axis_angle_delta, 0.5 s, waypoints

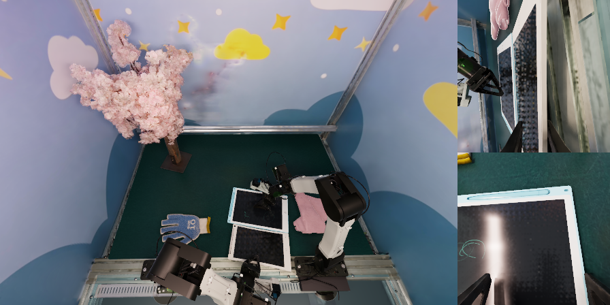R 299 -80 20, 4 70 -71, 97 -18 -13, 95. L 19 -43 38, 74 -46 -49, -50 13 -86, 26. Camera -128 76 900, 63 -2 -77, -2 -100 1

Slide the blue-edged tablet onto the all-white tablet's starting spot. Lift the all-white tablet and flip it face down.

right position: -1.0 0.0 -0.2; rotation: 0.03 0.98 0.20 2.6; gripper: 9.5
left position: 1.5 0.6 0.9; rotation: -0.20 -0.95 0.22 9.4; gripper: 0.0
